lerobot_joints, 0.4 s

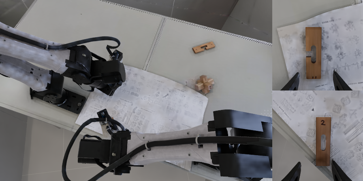R joints 109 106 65 -39 18 60, -74 46 30, 22 26 -94, 75 -67 -1, 52. L joints -67 66 27 -39 -16 -54, 116 155 24, 34 -8 -94, -19 -98 1, 57. Camera -136 -52 715, 35 14 -93, 37 -93 0
{"right_j1.pos": 109.4, "right_j2.pos": 106.1, "right_j3.pos": 64.7, "right_j4.pos": -38.6, "right_j5.pos": 17.7, "right_j6.pos": 60.0, "right_grip.pos": 57, "left_j1.pos": -67.5, "left_j2.pos": 66.3, "left_j3.pos": 26.8, "left_j4.pos": -39.2, "left_j5.pos": -16.2, "left_j6.pos": -54.4, "left_grip.pos": 62}

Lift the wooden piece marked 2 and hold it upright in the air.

{"right_j1.pos": 109.1, "right_j2.pos": 106.7, "right_j3.pos": 62.3, "right_j4.pos": -36.9, "right_j5.pos": 17.6, "right_j6.pos": 59.6, "right_grip.pos": 57, "left_j1.pos": -67.5, "left_j2.pos": 67.5, "left_j3.pos": 25.6, "left_j4.pos": -38.3, "left_j5.pos": -16.2, "left_j6.pos": -54.4, "left_grip.pos": 61}
